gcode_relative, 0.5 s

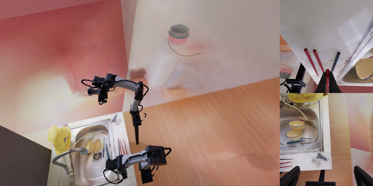R 277 -273 465, 47 1 -88, 1 -100 0, 93. L 167 150 199, 2 -38 -93, 99 11 -2, 6. Camera 69 383 1334, -11 -60 -79, -98 18 0

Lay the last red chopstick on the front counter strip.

T1 G91 G1 X0.0 Y0.0 Z0.0 A0.0 B0.0 C0.0 S94.0
T2 G91 G1 X-0.4 Y1.0 Z-21.6 A0.2 B0.2 C0.0 S0.0
